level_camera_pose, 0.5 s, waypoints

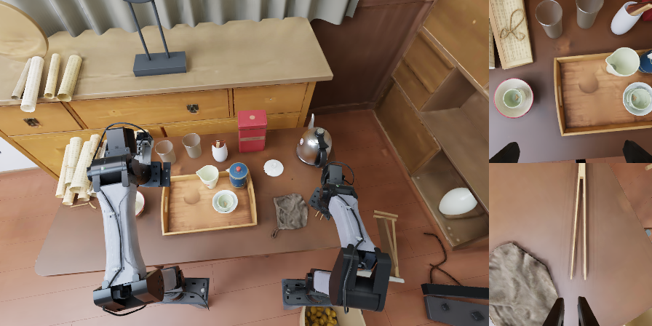R 285 872 372, 15 95 27, 84 1 -54, 14. L -274 661 379, -1 89 46, 100 0 2, 92. Camera 968, 0 84 54, 100 0 0
R571718343515595527584501446014 L431665345499589546600500502092

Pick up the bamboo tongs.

R573731344519595526580500440013
